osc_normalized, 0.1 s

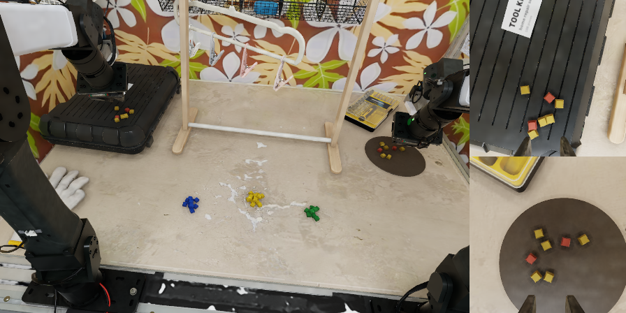R 411 -353 72, 47 -8 -88, -16 -99 0, 24. L 391 368 153, 49 7 -87, 19 -98 3, 24. Camera -162 38 539, 70 4 -71, 9 -100 3

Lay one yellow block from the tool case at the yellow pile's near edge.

[0.014, -0.015, -0.002, 0.004, 0.025, -0.006, 0.48, 0.002, 0.018, -0.001, -0.002, 0.028, 0.009, 0.46]
